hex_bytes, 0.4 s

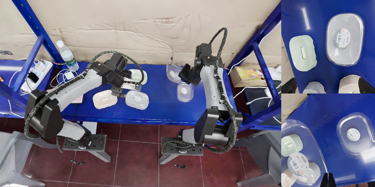R 229 675 454, -18 92 35, 80 34 -49, 3. L -56 711 430, 37 89 25, -27 37 -89, 92. Camera 848, 2 88 48, 100 -2 0

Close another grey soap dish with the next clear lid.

75D60B7DF8F463E8A3FFF72576970899B938829001
